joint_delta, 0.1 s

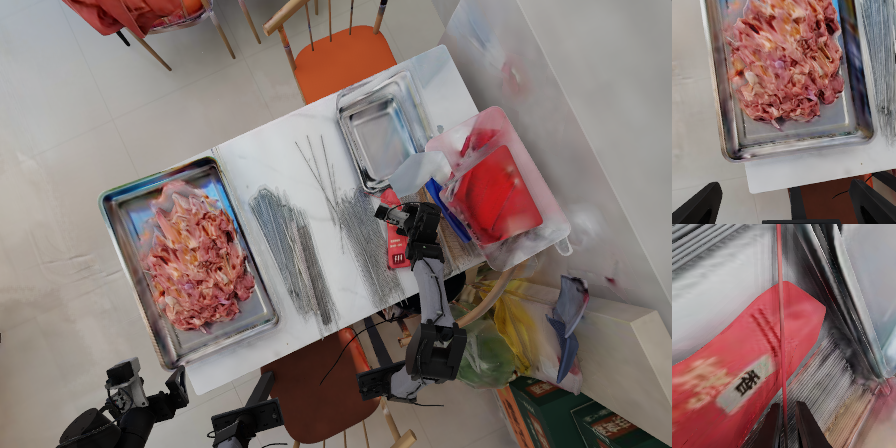R joints -23 125 82 -11 -7 -81, 496 -420 21, 58 -11 -81, 68 -48 55, 12. L joints 12 77 99 -85 7 11, 275 271 314, 44 -1 -90, -1 -100 1, 92. Camera 454 -176 1031, 5 -2 -100, -27 -96 0

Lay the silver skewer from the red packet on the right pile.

R500502499500501499493
